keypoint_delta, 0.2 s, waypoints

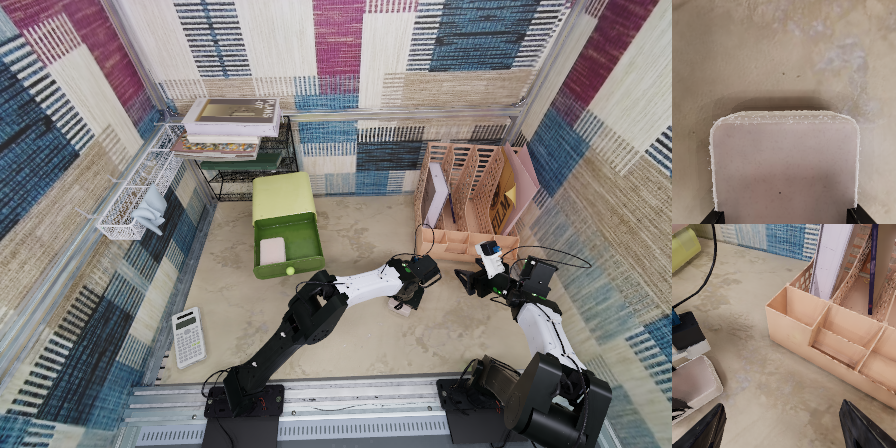R 376 732 437, -40 48 78, 89 1 45, 80. L 204 865 412, 19 94 28, 88 -4 -47, 60. Camera 880, -1 77 64, 100 2 0

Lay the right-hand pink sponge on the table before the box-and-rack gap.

R500500500496500498504500502 L497505499515502490477501511
